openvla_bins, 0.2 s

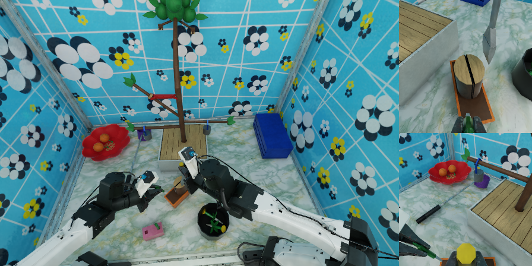R -57 120 642, -67 -25 70, 70 -53 48, 14. L -157 218 710, 72 -5 69, 56 62 -54, 8. Camera 839, -1 -65 -76

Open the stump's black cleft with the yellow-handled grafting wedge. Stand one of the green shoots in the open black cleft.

127 135 135 128 127 127 0 128 128 128 128 128 128 0
